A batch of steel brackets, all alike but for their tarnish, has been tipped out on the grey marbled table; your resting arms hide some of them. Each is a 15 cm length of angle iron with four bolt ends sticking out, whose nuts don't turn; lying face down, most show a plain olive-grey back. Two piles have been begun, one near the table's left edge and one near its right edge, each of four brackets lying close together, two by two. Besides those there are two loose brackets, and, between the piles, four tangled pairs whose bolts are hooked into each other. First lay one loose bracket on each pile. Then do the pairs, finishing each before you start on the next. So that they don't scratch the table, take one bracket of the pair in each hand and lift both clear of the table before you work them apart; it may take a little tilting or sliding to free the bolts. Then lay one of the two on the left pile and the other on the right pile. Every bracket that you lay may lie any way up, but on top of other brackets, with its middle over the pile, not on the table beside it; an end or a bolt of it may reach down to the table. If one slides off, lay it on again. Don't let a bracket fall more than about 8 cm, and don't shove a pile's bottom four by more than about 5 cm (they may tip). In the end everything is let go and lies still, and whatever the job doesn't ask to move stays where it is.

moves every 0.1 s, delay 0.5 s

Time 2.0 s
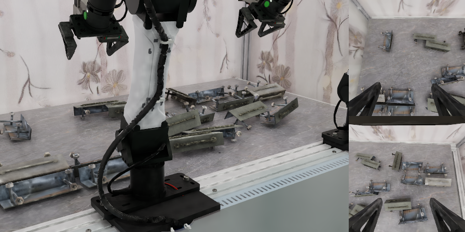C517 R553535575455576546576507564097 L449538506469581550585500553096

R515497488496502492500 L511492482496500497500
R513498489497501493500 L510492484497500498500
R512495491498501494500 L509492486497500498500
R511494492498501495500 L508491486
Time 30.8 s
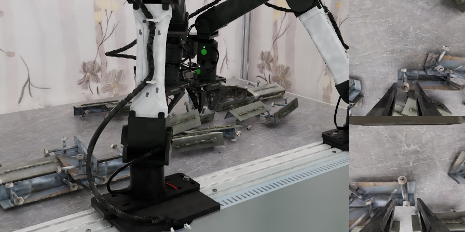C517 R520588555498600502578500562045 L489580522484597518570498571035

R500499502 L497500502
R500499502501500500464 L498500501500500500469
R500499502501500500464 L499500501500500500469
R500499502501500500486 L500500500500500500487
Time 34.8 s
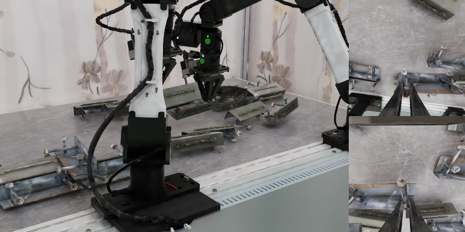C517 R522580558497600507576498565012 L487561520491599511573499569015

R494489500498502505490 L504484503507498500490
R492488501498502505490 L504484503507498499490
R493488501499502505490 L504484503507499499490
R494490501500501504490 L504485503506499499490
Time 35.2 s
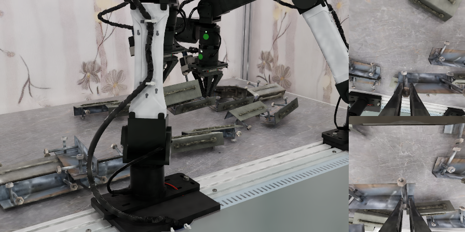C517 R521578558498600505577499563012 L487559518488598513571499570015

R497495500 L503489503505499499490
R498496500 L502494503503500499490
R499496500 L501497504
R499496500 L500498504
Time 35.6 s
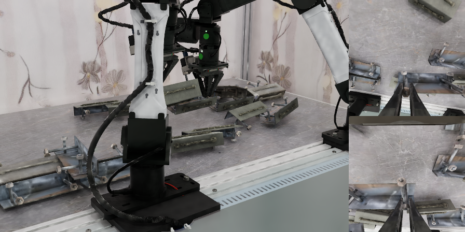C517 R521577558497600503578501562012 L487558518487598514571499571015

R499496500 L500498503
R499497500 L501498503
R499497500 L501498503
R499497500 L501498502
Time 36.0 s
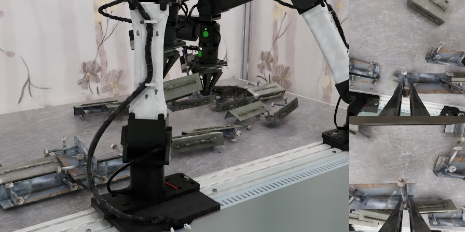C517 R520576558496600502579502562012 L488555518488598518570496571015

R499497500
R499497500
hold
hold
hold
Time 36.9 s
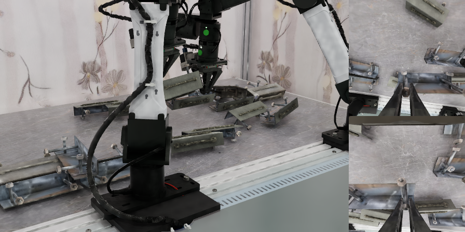C517 R520575558494600503579503562012 L488555519488597519570495571015

R512490518502509499490 L484498486496512502490
R517486526502513499490 L477498480494518502490
R520484530503516499490 L475502475491523503490
R521483530504517499490 L476507472489526503490
R521483528504518499490 L480511471488528502490
R520484526504518498490 L482511471488529501490
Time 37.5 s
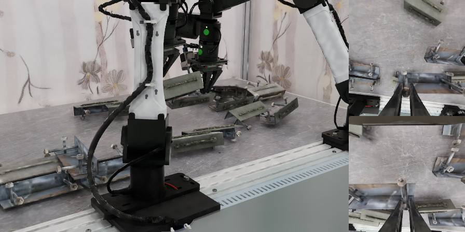C517 R520574559494600503579503561012 L488554519489597520573495568015

R520486525504518498490 L483510471489529501490
R521487526504518498490 L485510471489530500490
R522488525504518498490 L486511471490530500490
R522487525505519498490 L487512470490530499490
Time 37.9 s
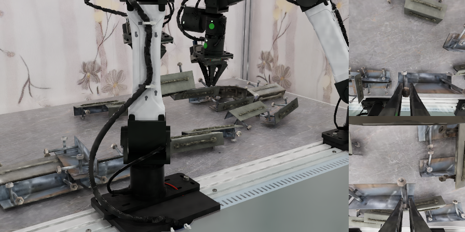C517 R525571568494600506588502548012 L480552515490598519585499553015

R522487525506519498490 L489512470490530498490
R522487525506519498490 L490512470490530498490
R523488525506519498490 L492512470490530497490
R523488525506519499490 L493513469491531497490
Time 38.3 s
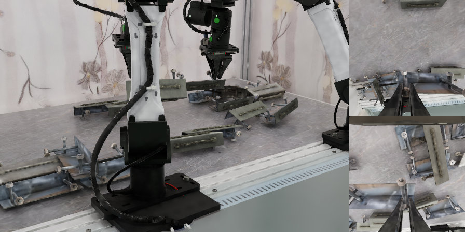C517 R530567575496599509595501532012 L473553509492598516596503529015

R524489525506519499490 L495513469491531496490
R524489524506519498490 L496513468491531495490
R524490524506519498490 L497513469492530495490
R525491524506519498490 L498514468492530494490
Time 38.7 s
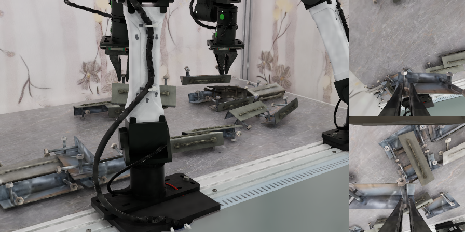C517 R536565581498599513599500514012 L467554504494599513600505503015

R525493524507519498490 L500515468493530494490
R525493524507519498490 L501514469493531494490
R525495524507519498490 L503515469494531493490
R525497524507519498490 L504515469495531493490
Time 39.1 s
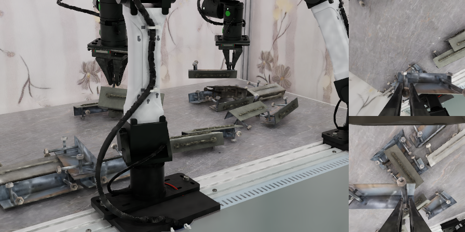C517 R542563588501599516600500496012 L463555498498599512597505475015

R526501524508519498490 L505516469495530492490
R526504524508519498490 L505515470496530492490
R525513524508519497490 L506516471497530492490
R525522523507518497490 L508518471497530492490
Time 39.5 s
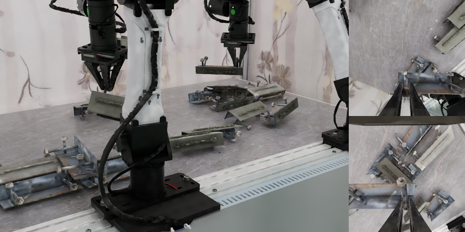C517 R548562594504598519598500478012 L459556492501599510586504450015

R520529519506514496490 L510522474497527493490
R514531516505510496490 L510524479497522493490
R509528513505507497490 L510524482497517493490
R506526512505505497490 L509523486497511493490
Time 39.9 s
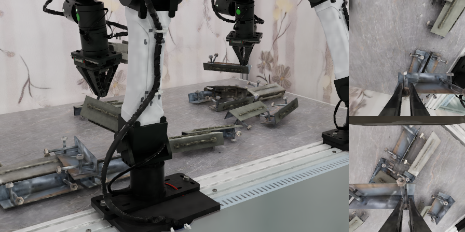C517 R554562599507597522592502461012 L457558487505599511570504428015

R506525511504504496490 L510522488497507494490
R507522510503503496490 L511521489496503494490
R507520510503502495490 L511520489495501494490
R508522508502502495490 L510519489495500494490
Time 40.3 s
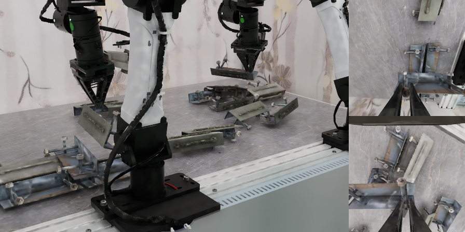C517 R559568602510597523587503450012 L456562482509599510550504414015

R509523507502502494490 L511519489495500493490
R509523507501502494490 L511519488494500493490
R509521507501502494490 L512517488494500493490
R509520507501502494490 L511516488494500493490
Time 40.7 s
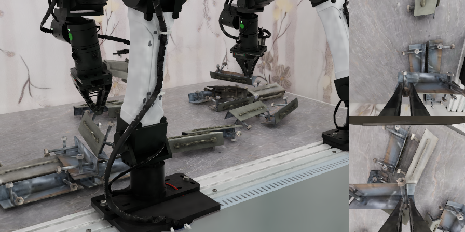C517 R558572603508597525586506449012 L456567481509599511544506410015

R509520506501502494490 L512514487494500493490
R510520506500502493490 L512513487493499492490
R510519506500502493490 L512513486493499492490
R510518506500502493490 L513512486493499492490
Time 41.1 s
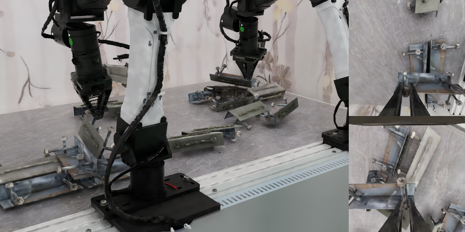C517 R558574603508596525586506449012 L455569482509599512543507410015

R510518506501502493490 L513512486493499492490
R510517506501502493490 L511511487493499493490
R509515505500502494490 L509507490495499495490
R507510502500502496490 L506503494497500497490
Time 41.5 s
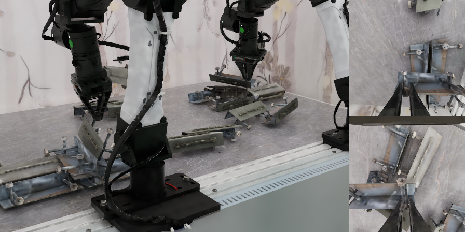C517 R558575603507596526586507449012 L455570482508599513543508410015

R504503501 L503501496
L502500498
hold
hold
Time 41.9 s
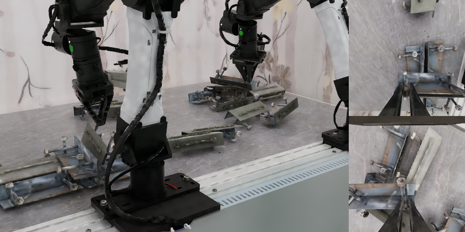C517 R559577604511596526586504448012 L457573480513599509543502410015

hold
R500500499500500500534 L500500500500500500532
R500500498499499500534 L500500500500500500532
R500497496499499500525 L499496500500500500524
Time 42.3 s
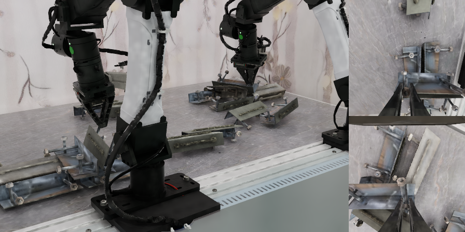C517 R560579605514596526585502447012 L458573479515599507544500410015

R499493492 L497492501
R497480488 L495480501
R496466485 L492468502
R495448485 L491458501
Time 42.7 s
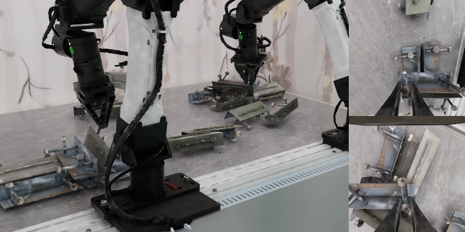C517 R560579606514595527585503447032 L459573478515599506544499410033

R493436485 L493453498
R497444484 L497460496
R502458482496499498500 L500468495
R506478482494499497500 L502483495
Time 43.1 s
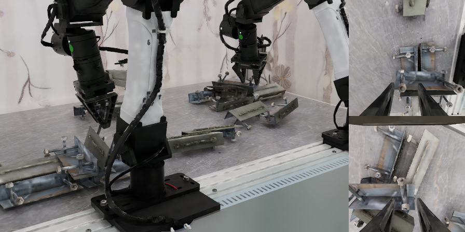C517 R560578605514595526584502446045 L458570478516599505544498410045

R505490484494498497500 L501491497
R503496487495498497500 L499495499
R501497490497498499500 L497496501
R499496492498498499500 L496496503
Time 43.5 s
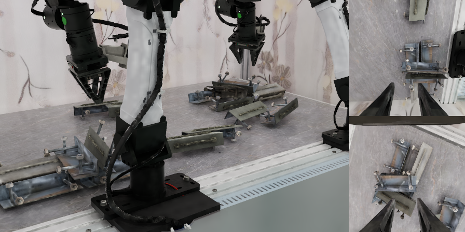C517 R557561605511595530584507446045 L456557479514599508544500410045

R498496493 L495496503
R498496494 L496496503
R499496496 L497498502
R499496498 L498499502
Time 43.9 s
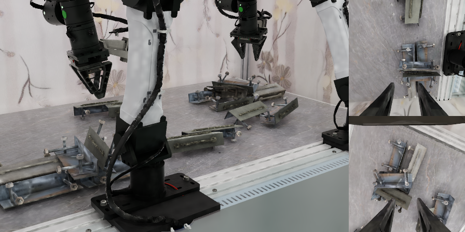C517 R559558603514595527584503446045 L457555477517598505544497410045

R499497499
R499498500
R499498500
hold
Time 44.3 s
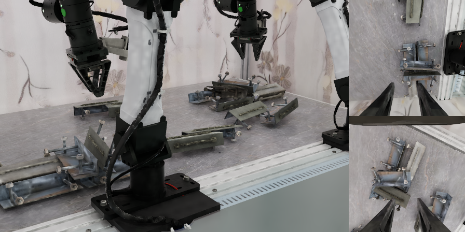C517 R558558601515595526585501447045 L456554477516599506544499410045

hold
hold
hold
hold
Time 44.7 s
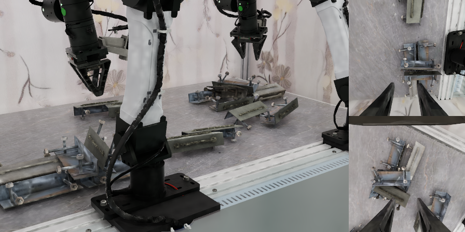C517 R559557601515595526585501447045 L456554477515599507544499410045

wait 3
R500499497499500501495 L501498508500499501519
R501497494498500501495 L501496517502499503519
R503497487497501501494 L503498530503497504519
R506497482496501501500 L506503538504495505510
R508498478495501500500 L506506542505493505505
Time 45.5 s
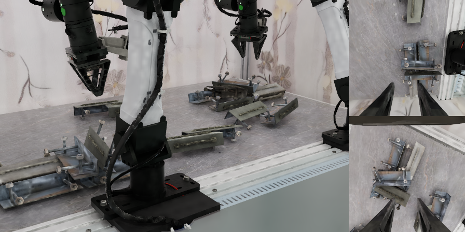C517 R559557601514595526585502447045 L456554478515599507544500410045

R510503475494502500500 L507508543506492505508
R511508474493503499500 L508508544508491504508
R511510474492503499500 L510508546509491504500
R508509481494503499500 L505506534507492503500
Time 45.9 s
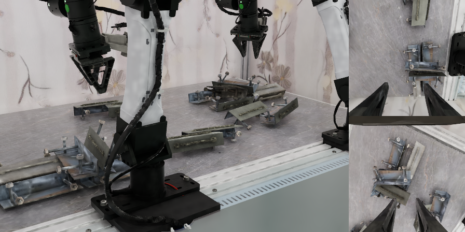C517 R558556600513596526585503447039 L457553483513599510543503410070

R508509481494503499500 L509507533507492502500
R509510479494503499500 L513509534507492502500
R511511476493503499500 L518511540508492501500
R508509481494502499500 L514510530506494501500
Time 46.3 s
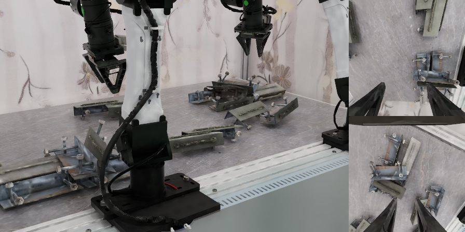C517 R561554594512596524585503447038 L462555495510599514545509411080

R508509482495503499500 L514511528507493500500
R509511481494503499500 L518511529507492499500
R511513477493503498500 L524513534508493499500
R508510483495503499500 L518511527506494499500
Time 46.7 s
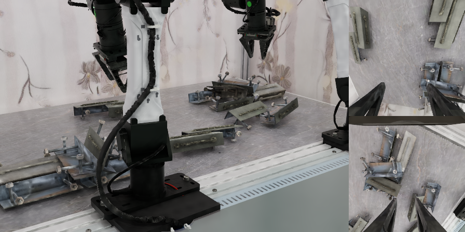C517 R563555589512597520584501445038 L466557506507597521548515414080

R508510482495503499500 L519511526507493498500
R509511481494503499500 L522510527508493498500
R510513478494503499500 L529512531509493497500
R507511483495503499500 L523510524507495498500
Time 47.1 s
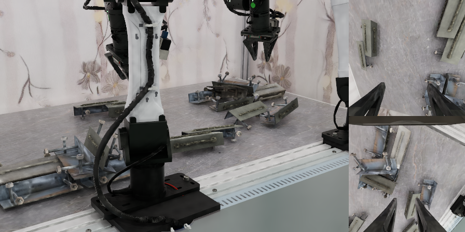C517 R565556585512598517583499444038 L473559514507596527551520416080

R507511483495503499500 L523510524507494497500
R508512483495503499500 L526509524508494496500
R511515479494503498500 L532511527509494495500
R508512483495503498500 L525509521507495496500
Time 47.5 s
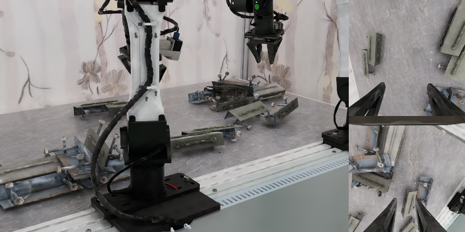C517 R567557580512598514582498443038 L481561522509594533553523419080

R508512483495503499500 L526508521508494495500
R508513483495503499500 L530507521508494494500
R511515479493503498500 L536509523509494493500
R508512483494503498500 L528507518507495495500
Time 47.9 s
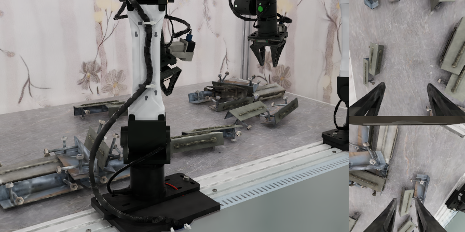C517 R569559576512599511582496442038 L490564528511592538555526421080

R508512483495503499500 L528506517508495494500
R510514482494503498500 L532506517508495493500
R512515479494503498500 L538508518508495491500
R509513484495503498500 L530507515507496493500
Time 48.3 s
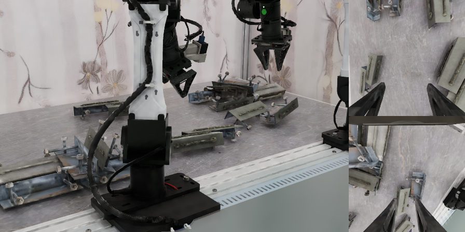C517 R571561572513599509581495441038 L500566532515589542558526423080

R509514483495503498500 L531506514507495492500
R509515482494503498500 L534505514508495491500
R511516479494503498500 L541506514508495490500
R509513484494503498500 L531505511507496492500
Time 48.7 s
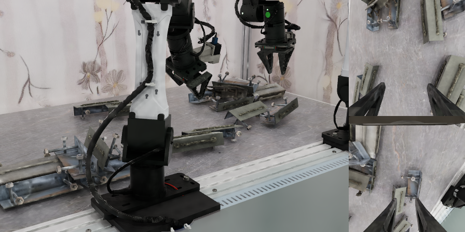C517 R573563568513599506580493440038 L510568535520587546561526425080

R509513485495503498500 L529505511506496492500
R508514486495503498500 L526504511506496492500
R510516484494503498500 L526505511506496492500
R509514486495502498500 L526505509506496493500
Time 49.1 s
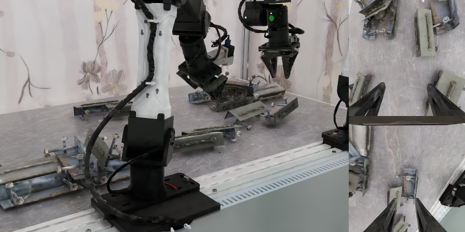C517 R575566564513599504579492440038 L521571537525584549563524426080

R507512488495502498500 L523504508506497494500
R506511489496502498500 L516502509506496495500
R506511490495502497500 L512502509505496495500
R506511490495502497500 L510502508505497496500
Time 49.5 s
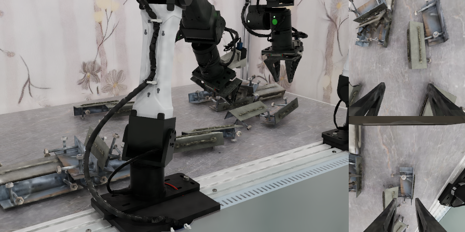C517 R577568561513599502579491439038 L531573538530581551565521427080

R506510490496502497500 L509503507504497496500
R507511490496502497500 L510503506504498497500
R507511490495502497500 L511504506504498497500
R507510491495502497500 L511503507504498497500
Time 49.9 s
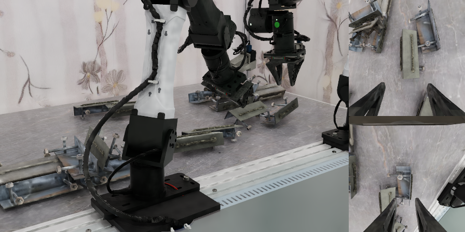C517 R578569559512599501578491439038 L538575539534579552566519427080

R506509491496502497500 L508502507505498497500
R507509491496502497500 L505499507505498497500
R507508492496502497500 L503497507505498498500
R506507492496502497500 L502498506504498498500
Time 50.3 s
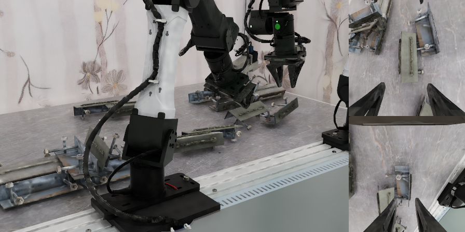C517 R578571558513599500578490438038 L540576539535578552567518428080

R506507492496502497500 L502498505504498498500
R506507492496502497500 L502499505504498498500
R505506493496501498500 L502499505504498499500
R503504495497501498500 L502498504503499499500
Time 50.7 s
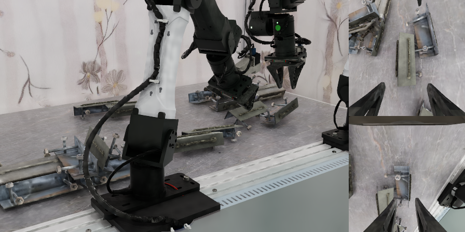C517 R578571558512599500578490438038 L542577539536577552567517428080

R502502497498501498500 L501498503
R502502498
R502502498
R502501499
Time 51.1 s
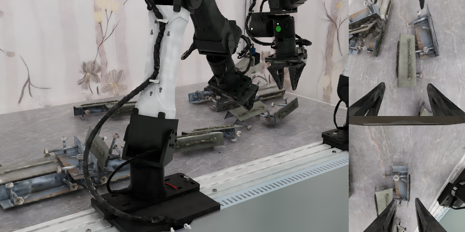C517 R579572557513599499577489438038 L542578540536576554568518429080

hold
hold
hold
hold
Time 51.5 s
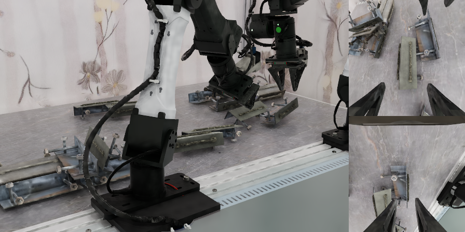C517 R579573557514599498577488437038 L543577541536574556569519430080

hold
R501504500 L502503501
R502508500500499498500 L503505503498500500500
R503517500500499497500 L506509508
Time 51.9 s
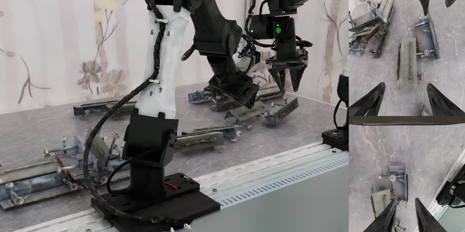C517 R580573556515599497576487437038 L543577541536574556569519430080

R503522501501499496500 L508509513498499500500
R503524503503499498500 L511507517
R502522506504499499500 L513505518
R501517509505500501500 L512504516
R500513510505500501500 L511502516503500498500
R500510510504500501500 L509498516504500498500
R500508509504500500500 L509496516504500498500
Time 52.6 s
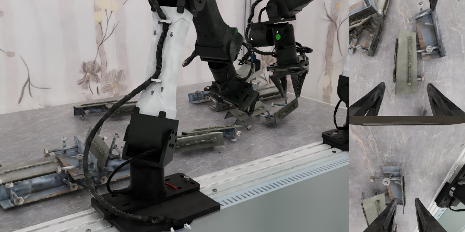C517 R581578554518598493576482438038 L543583542535577553569517430080

R501507507503500500500 L509494515504500498500
R502507507503500500500 L509494514504500498500
R503506506503500500500 L508495513503500498500
R503506506503500499500 L508495513503500498500
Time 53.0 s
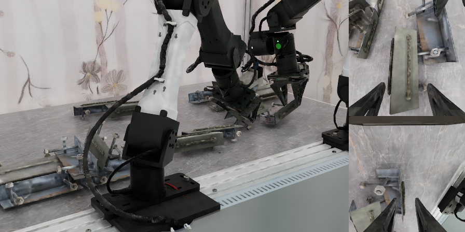C517 R582583554518598494576482438038 L545588544534579551569516429080

R503506506503500499500 L508494512503500498500
R503504507 L507492510503500498500
R502503507 L506491509503500498500
R502501507 L506490508503500498500
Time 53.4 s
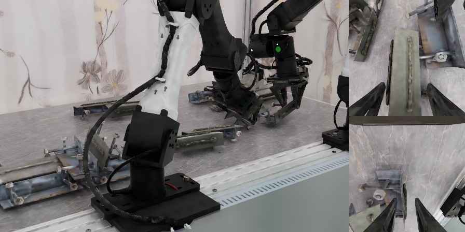C517 R582586554518598495577483438038 L546590547535578552569516429080

R503501506 L506490508503500498500
R503501506 L505490508503500499500
R503501506 L505490508503500499500
R502501505 L504492507
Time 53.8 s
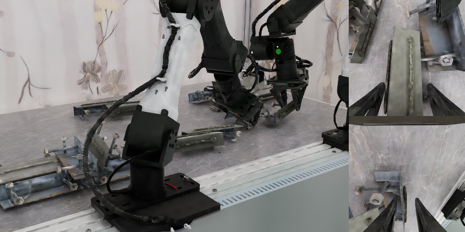C517 R582587554518598495577483438038 L547592548535578552569516429080

R502500503 L502496504
hold
hold
hold
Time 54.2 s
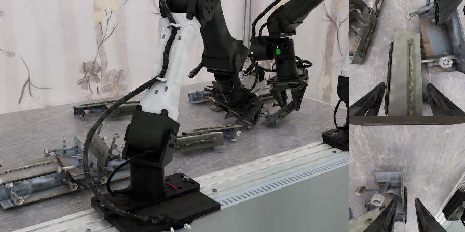C517 R582587555518598496576483438038 L548591548535577553569517430080

R500500500500499500462 L500499500500500500460
R500500500500499501462 L500499500500500500460
R500500500500500501485 L500499500500500500460
R500500499500500500492 L500499500500500500460
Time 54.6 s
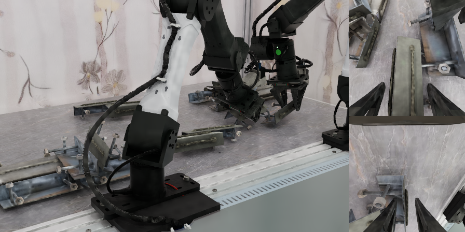C517 R582587556519598497576484437038 L548589550536576554569517430080

R500500499500500500492 L500499500500500500460
R500500499500500500492 L500499500500500500460
hold
hold
